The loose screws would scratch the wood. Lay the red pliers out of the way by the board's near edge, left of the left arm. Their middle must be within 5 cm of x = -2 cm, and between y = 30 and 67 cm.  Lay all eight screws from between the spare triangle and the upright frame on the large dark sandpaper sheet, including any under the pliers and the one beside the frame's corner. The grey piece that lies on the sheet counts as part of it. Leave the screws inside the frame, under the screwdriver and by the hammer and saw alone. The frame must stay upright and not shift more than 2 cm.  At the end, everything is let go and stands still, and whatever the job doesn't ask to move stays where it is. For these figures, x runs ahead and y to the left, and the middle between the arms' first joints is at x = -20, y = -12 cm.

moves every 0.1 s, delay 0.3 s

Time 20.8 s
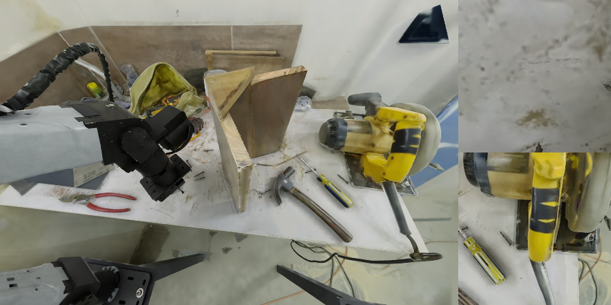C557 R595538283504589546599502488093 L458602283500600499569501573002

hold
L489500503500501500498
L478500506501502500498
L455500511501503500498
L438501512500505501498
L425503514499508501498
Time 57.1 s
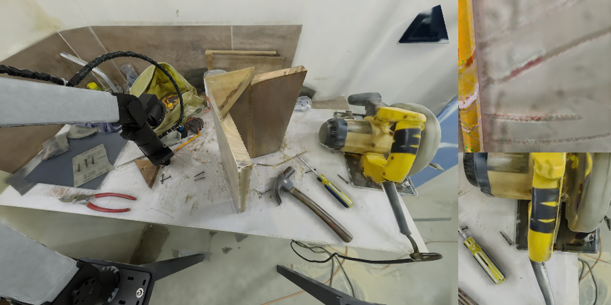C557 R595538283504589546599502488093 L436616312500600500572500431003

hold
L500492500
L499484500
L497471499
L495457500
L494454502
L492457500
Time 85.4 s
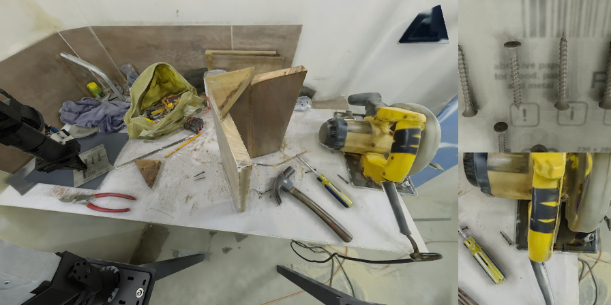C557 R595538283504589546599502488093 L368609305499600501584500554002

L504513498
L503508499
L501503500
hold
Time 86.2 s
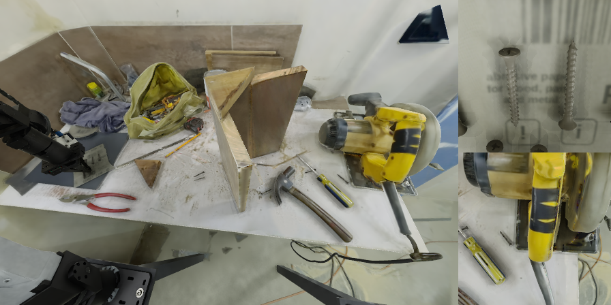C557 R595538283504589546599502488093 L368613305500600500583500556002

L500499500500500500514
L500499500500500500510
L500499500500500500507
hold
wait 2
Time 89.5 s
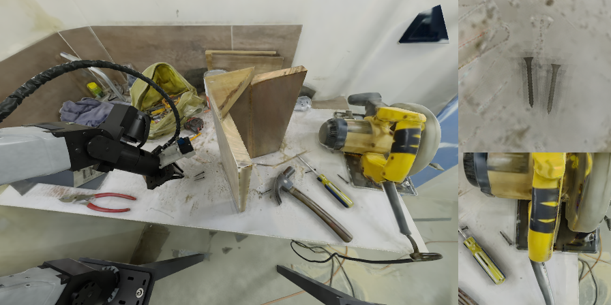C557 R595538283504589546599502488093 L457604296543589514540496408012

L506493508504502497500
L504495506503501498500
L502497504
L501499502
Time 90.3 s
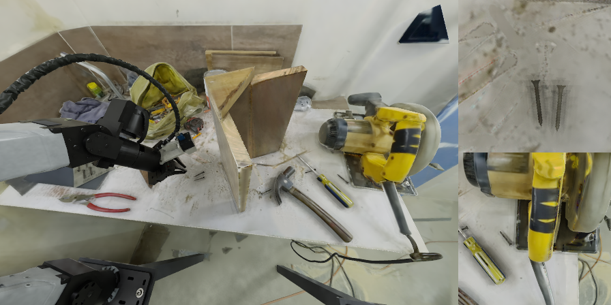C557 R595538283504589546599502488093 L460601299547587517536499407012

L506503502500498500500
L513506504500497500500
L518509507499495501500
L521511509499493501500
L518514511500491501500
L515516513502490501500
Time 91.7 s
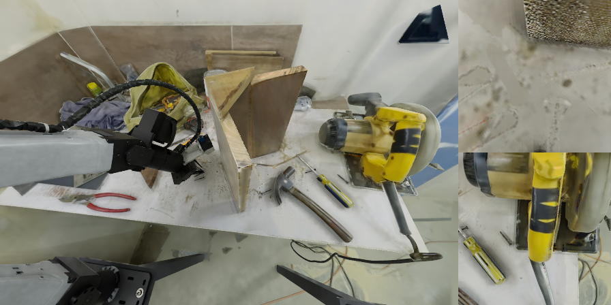C557 R595538283504589546599502488093 L470611303546586521544498410012

L496511496500498503500
L496511495499498503500
L496509496499498503500
L496509495499499503500
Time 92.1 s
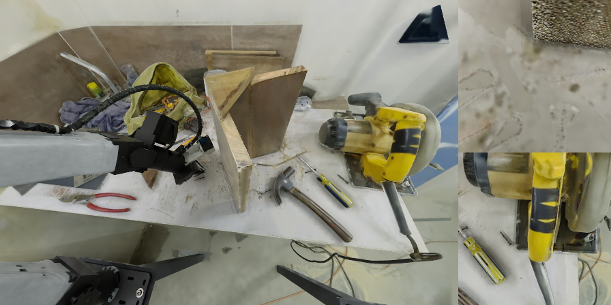C557 R595538283504589546599502488093 L470613304547586522544499410012

L496508495499499503500
L496508495499499503500
L496507495
L497504497
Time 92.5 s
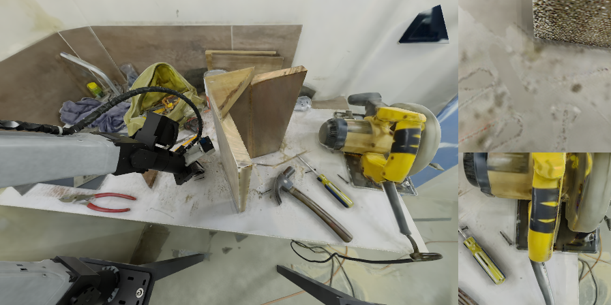C557 R595538283504589546599502488093 L470613304546586522545499410012

L498502499
hold
L500500500500500500488
L500500500500500499488
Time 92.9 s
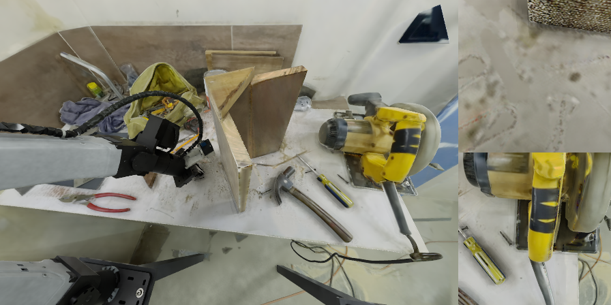C557 R595538283504589546599502488093 L469615303544587522545499411012

hold
hold
hold
L499494498
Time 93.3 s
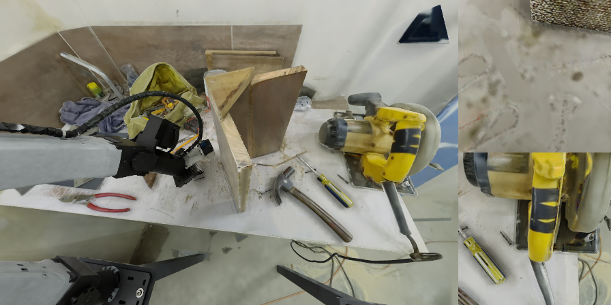C557 R595538283504589546599502488093 L469615303544587522545500411002

L499487498
L492474495
L485461493
L479457492
L474462492
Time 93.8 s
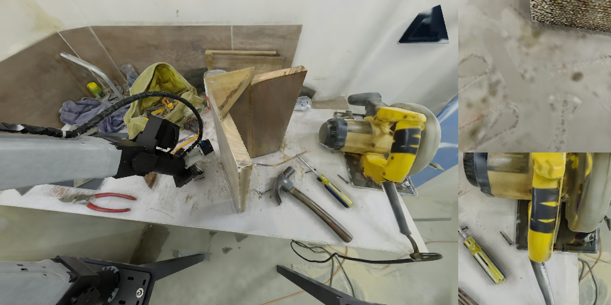C557 R595538283504589546599502488093 L469615302544587521545499411002

L477475490
L482483489
L490489490499503500498
L495491493
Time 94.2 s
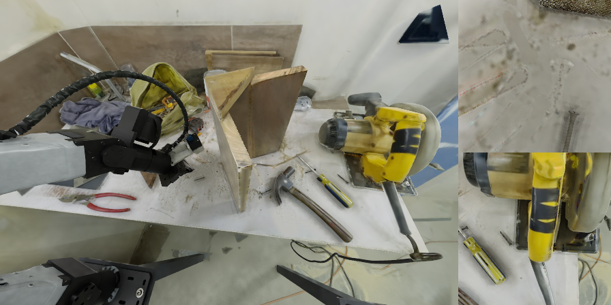C557 R595538283504589546599502488093 L462605301544587524547500412002

L498492495
L499492497
L499492498
L499491499
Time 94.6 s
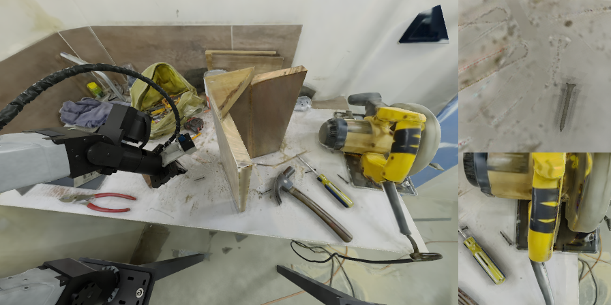C557 R595538283504589546599502488093 L459604299543588522547499412002

L500492500
L500495500
L501497501
L500498502
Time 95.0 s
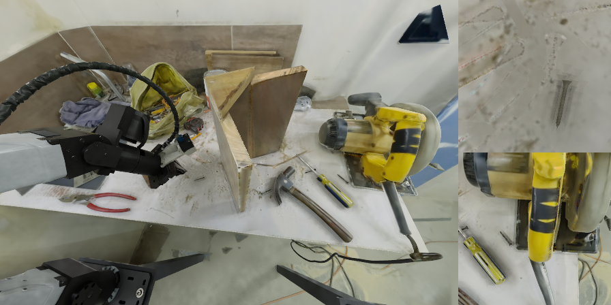C557 R595538283504589546599502488093 L459603298544587521546499411002

L500498503
L500498503
L501498503
L501498503
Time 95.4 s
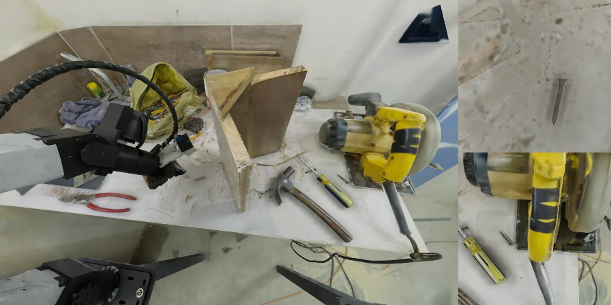C557 R595538283504589546599502488093 L459602297544587521545499411002

L501498502
L501499501
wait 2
L490499503500492500498
L479499505500483500498
L456500508500473500498
L438504508499466501498
L424507509498459501498
L421508509498457502498
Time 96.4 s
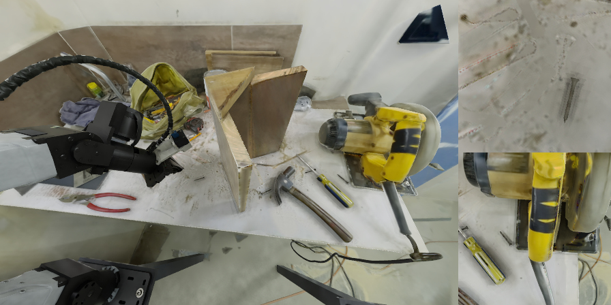C557 R595538283504589546599502488093 L455600300544586526552499415002

L420508509498454501498
L419507509498452501498
L418507510498451501498
L418506510498450501498
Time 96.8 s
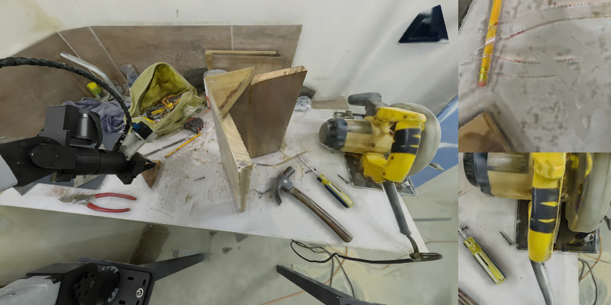C557 R595538283504589546599502488093 L432599303530586542582499443002

L417506512498451501498
L415504515499451501498
L414504516500454502498
L414506514500457502498
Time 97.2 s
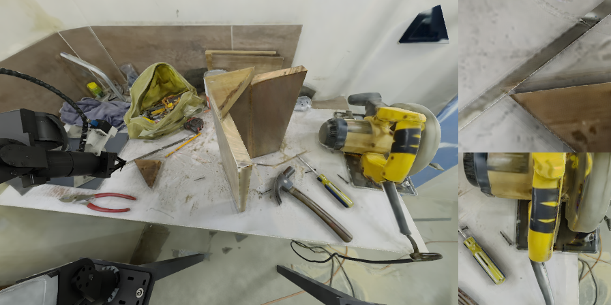C557 R595538283504589546599502488093 L406600306507587549599498490002

L433519510500462502498
L453531506500467502498
L475534502499478502498
L485531500500486502498
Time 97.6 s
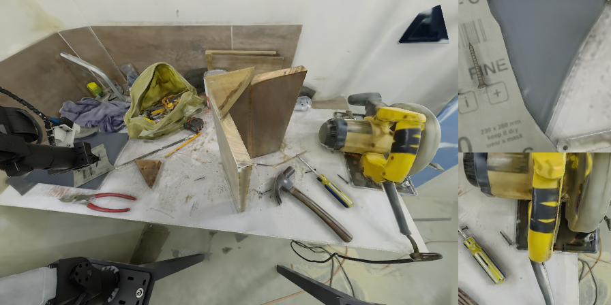C557 R595538283504589546599502488093 L381601310486587547594497534002

L492524498500492503498
L495521497499494503498
L496516497498496502498
L497514496498497502498
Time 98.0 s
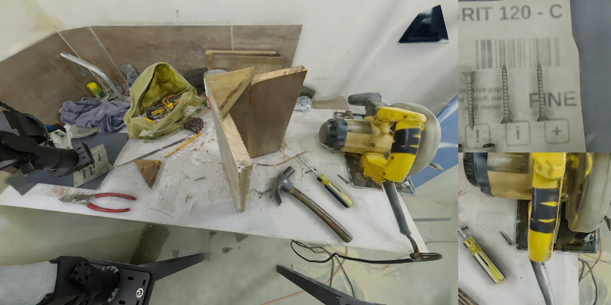C557 R595538283504589546599502488093 L373608312477587543585497552002

L499513495497497501498
L499513494497497501498
L499514493497497501498
L499514493497498501498
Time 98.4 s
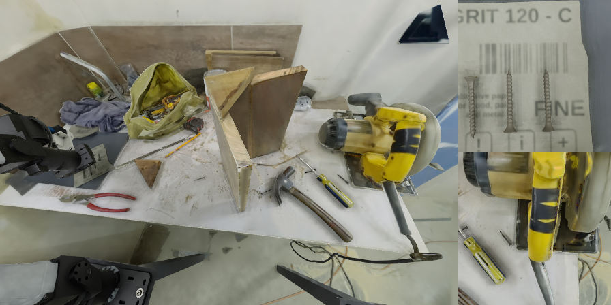C557 R595538283504589546599502488093 L372609312475586544584497554002

L500512494497498501498
L500507497
hold
hold
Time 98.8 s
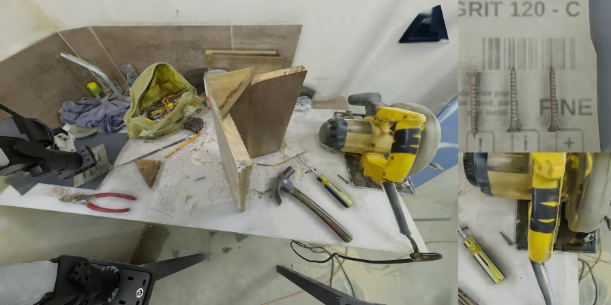C557 R595538283504589546599502488093 L371611311474587542583498555002

hold
hold
L501501499
hold
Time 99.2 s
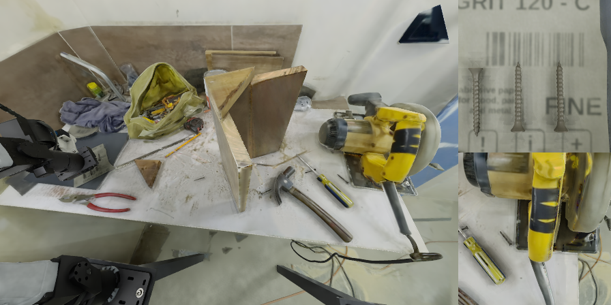C557 R595538283504589546599502488093 L371612311472587541583500556002

L501501499500501499516
L501501499500501499516
L501501500500501499512
hold
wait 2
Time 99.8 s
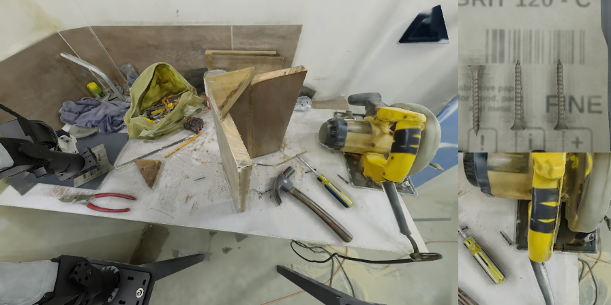C557 R595538283504589546599502488093 L371613310472587541583500556017

L500490500
L500480500
L515465498500507501500
L529448498501515501500
L553453495503526502500
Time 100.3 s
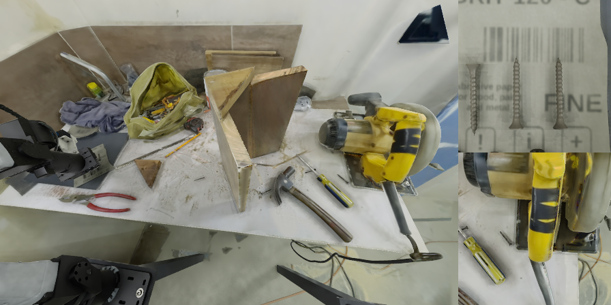C557 R595538283504589546599502488093 L372613310473588540583500556017

L574470491502535501500
L588492483499543500500
L592504477496548499500
L589502478497552500500
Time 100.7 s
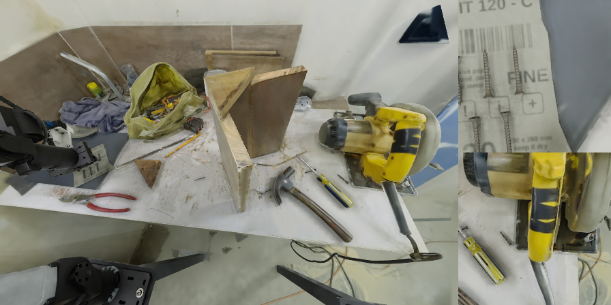C557 R595538283504589546599502488093 L381601310478586546590500543017

L588498481499554500500
L590497481500556500500
L590499479500557499500
L588499477500556499500
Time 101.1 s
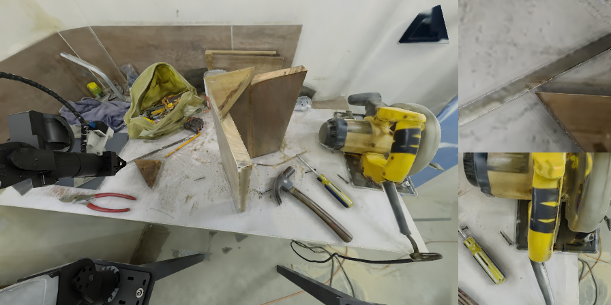C557 R595538283504589546599502488093 L410602305503587549600500495017

L586499477500555499500
L572499481500551499500
L558495487501547498500
L538491494502541498500
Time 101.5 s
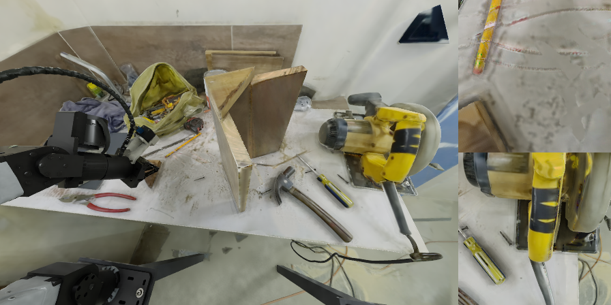C557 R595538283504589546599502488093 L439602300529587539580500440017

L528491495502538498500
L518492494501527498500
L511494492500517498500
L507493492500510498500
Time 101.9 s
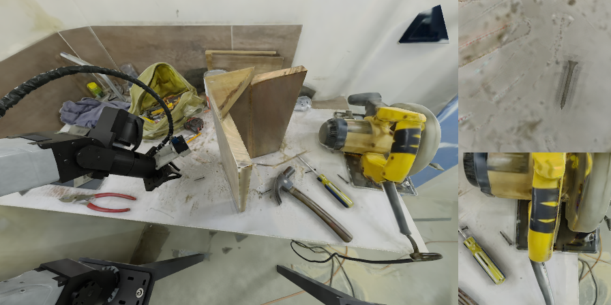C557 R595538283504589546599502488093 L456603297543588521545499411017

L506493494500506498500
L506493496500504497500
L505493497499503497500
L504493498500502498500
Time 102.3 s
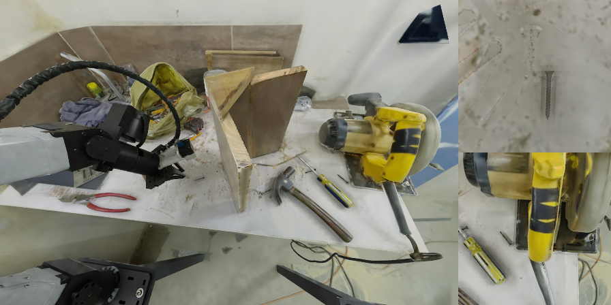C557 R595538283504589546599502488093 L458603296546588514530500405017

L503494500
L502496500
L501497500
L500497501
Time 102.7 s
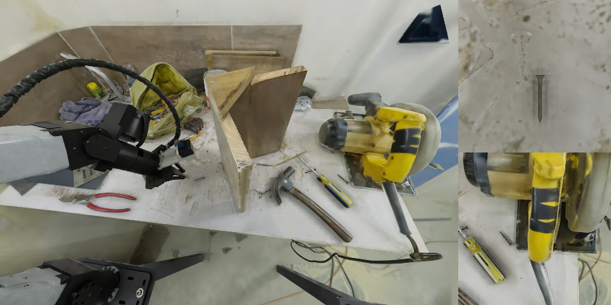C557 R595538283504589546599502488093 L459602295547587512527499404017

L500497501
L500498502
hold
hold
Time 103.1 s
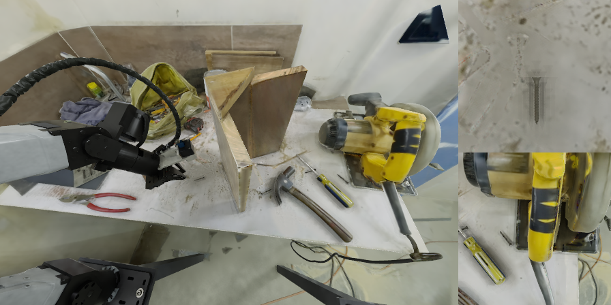C557 R595538283504589546599502488093 L460602295548587512527498404017

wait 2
L506507502
L512513503
L517522505
L517531506499499501500
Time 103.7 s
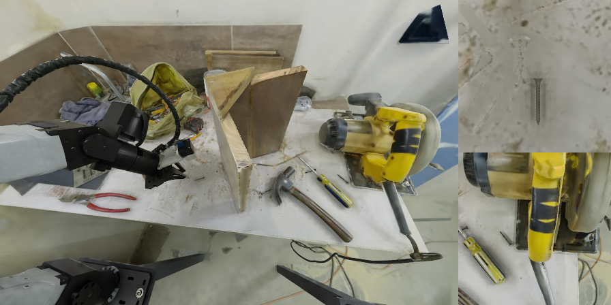C557 R595538283504589546599502488093 L460602295548587512527499404017

L511533505
L506531504499498502500
L502526503499497502500
L501524502
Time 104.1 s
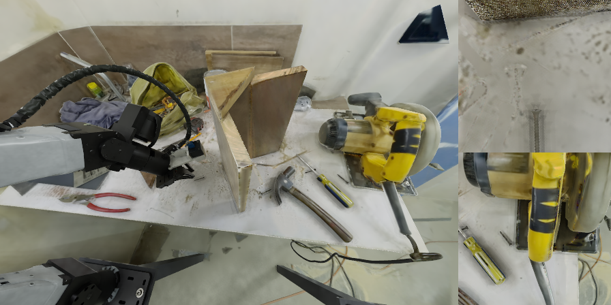C557 R595538283504589546599502488093 L466605296550586512524500403017

L499522499499498502500
L498520498499498502500
L496519497499498502500
L496518497498498503500
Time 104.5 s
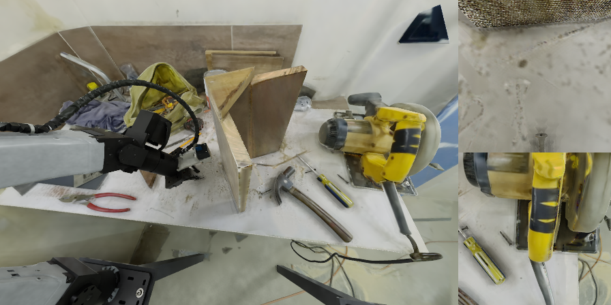C557 R595538283504589546599502488093 L469610298550586512525500403017

L496516496498499503500
L495515496497499503500
L495514496498499503500
L495513496498499503500
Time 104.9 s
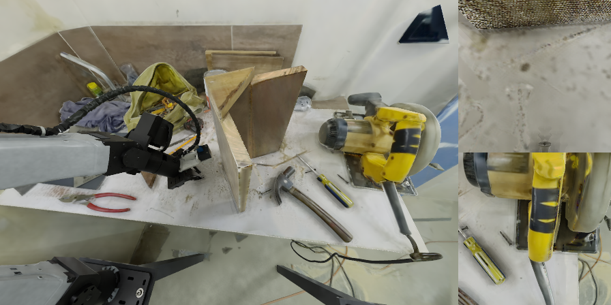C557 R595538283504589546599502488093 L469611298551585513525500403017

L495513496498499503500
L495512496498499503500
L496508496
L498504499
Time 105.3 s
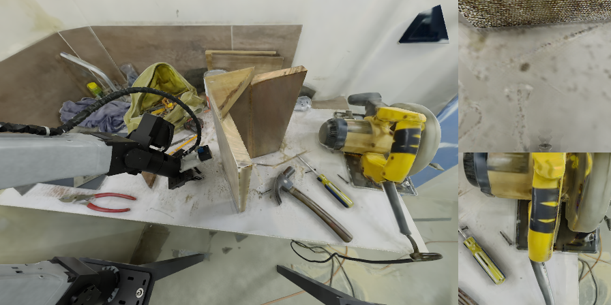C557 R595538283504589546599502488093 L469613298550586513525500403017

hold
hold
hold
L500500499499500500483
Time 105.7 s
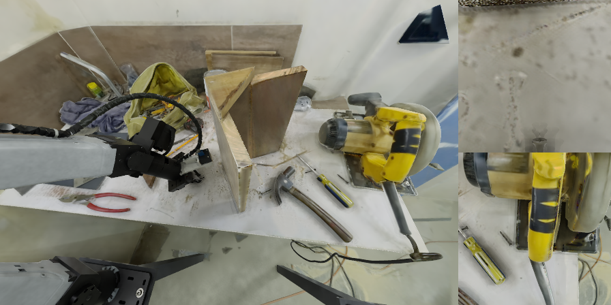C557 R595538283504589546599502488093 L468615297548587512526499403017

L500500499499500500483
L500500499499500500495
hold
hold
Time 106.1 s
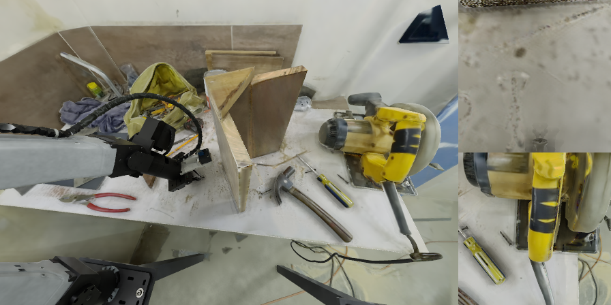C557 R595538283504589546599502488093 L468615298548587512526500403004

hold
L499490499
L498481498
L487467496
L477453497
L474455498503500498498
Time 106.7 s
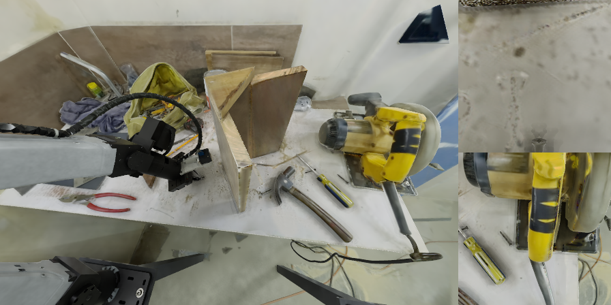C557 R595538283504589546599502488093 L468615297548587511526498403002

L475466497503501498498
L485483493500503499498
L493490494500503499498
L499491498501503498498
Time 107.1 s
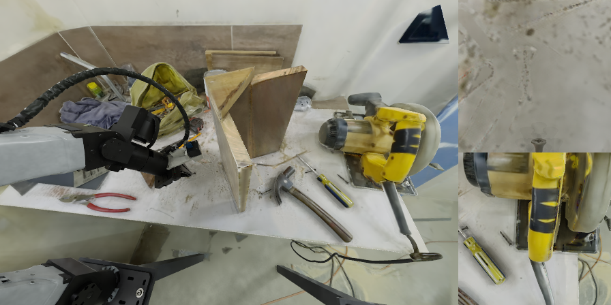C557 R595538283504589546599502488093 L462605297547587513528499404002

L500490501502502497498
L501489503503502497498
L500489504503501497498
L501490504503501498498
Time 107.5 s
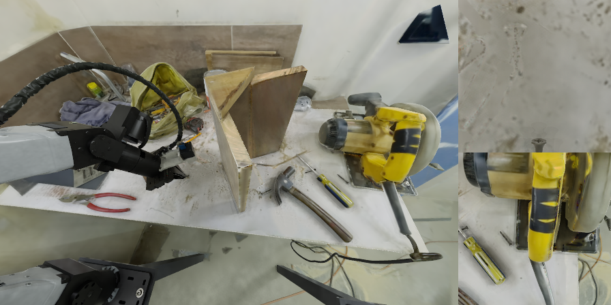C557 R595538283504589546599502488093 L459604294546588510527497404002

L501491504503501498498
L501495502
hold
hold
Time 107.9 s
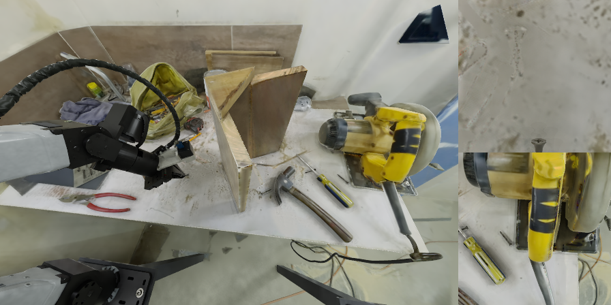C557 R595538283504589546599502488093 L459603295548587511526498403002

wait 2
L488500504500491500498
L477500508500484500498
L454501514500474500498
L438504517499468501498
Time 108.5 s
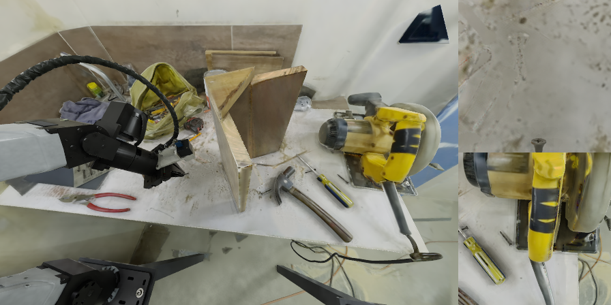C557 R595538283504589546599502488093 L459601295549587512525499403002

L426506521498462501498
L422506523498460502498
L421506523498458502498
L419506524499456502498
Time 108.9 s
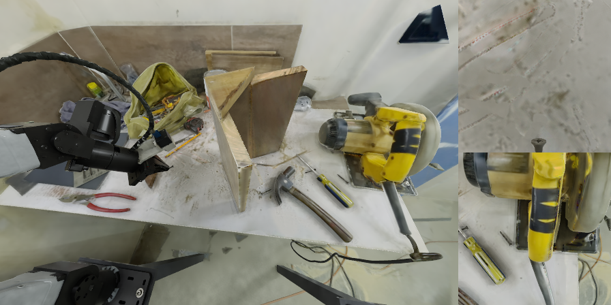C557 R595538283504589546599502488093 L444600301545586525550499413002

L418506527499453502498
L416505530499451502498
L414503532499450502498
L412502532500450502498
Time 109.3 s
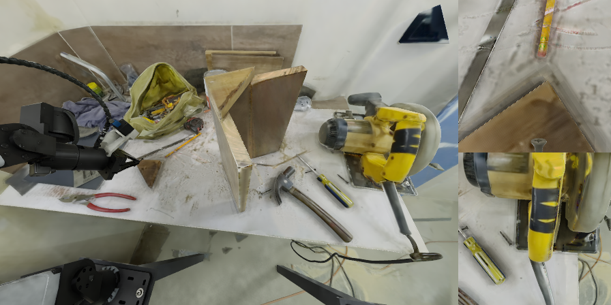C557 R595538283504589546599502488093 L418600307530586541583498444002

L411502532500450502498
L410503530500451502498
L410505529500454502498
L409506527500456502498
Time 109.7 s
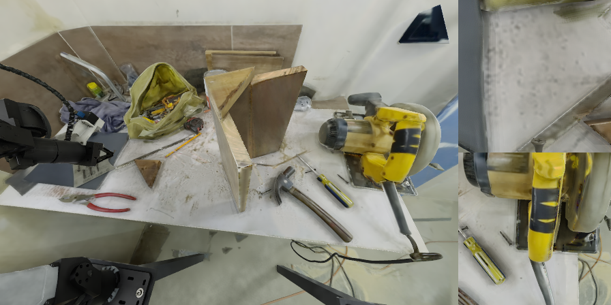C557 R595538283504589546599502488093 L392600315508587549599498489002

L427520520499460502498
L444533513499464502498
L470538505498475502498
L481535502499484502498
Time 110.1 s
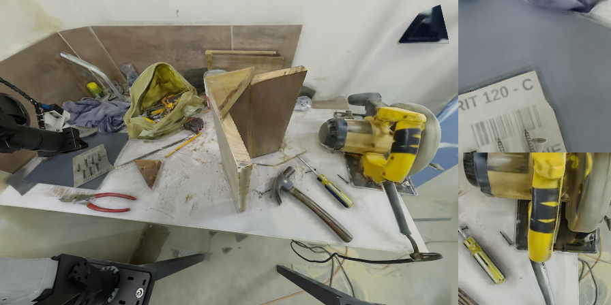C557 R595538283504589546599502488093 L365600324486587547595498532002

L487523504501491504498
L491519503501494504498
L495519500499495503498
L496519498498496502498
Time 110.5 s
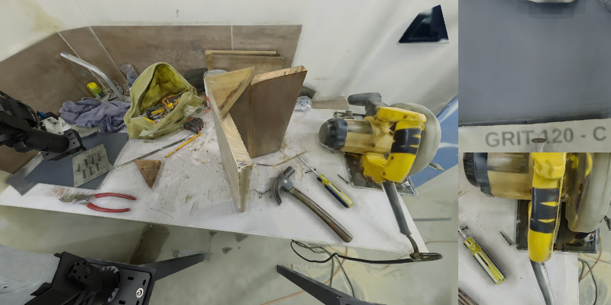C557 R595538283504589546599502488093 L356608326478588542586497551002

L497517497498496502498
L497516497498497502498
L498517497497497501498
L498516497497497501498
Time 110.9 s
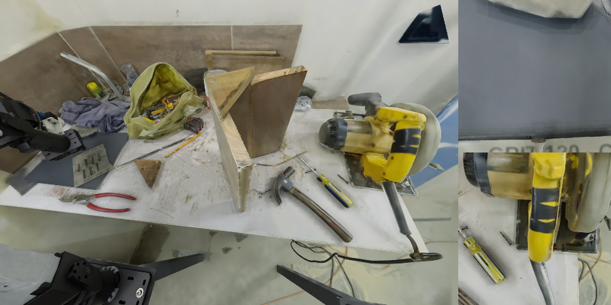C557 R595538283504589546599502488093 L355609327476587544585497553002

L499514497497497501498
L499509497
L498502500
L499499502
